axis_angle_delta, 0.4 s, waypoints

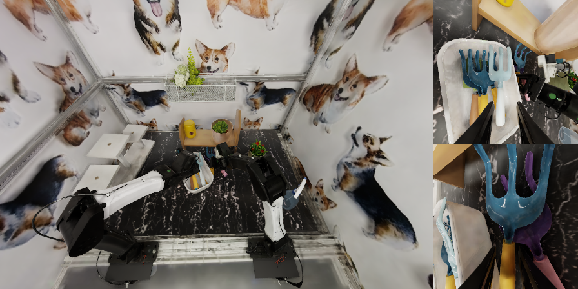R 427 -40 24, 34 51 -79, 7 -85 -52, 36. L 350 52 134, 64 -24 -73, 21 -86 46, 34. Camera -50 -55 790, 65 -2 -76, -3 -100 0

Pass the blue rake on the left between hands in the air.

right position: 0.0 0.0 0.0; gripper: 3.1
left position: 0.0 -0.1 0.0; rotation: -0.31 -0.26 -0.92 0.4; gripper: 3.5
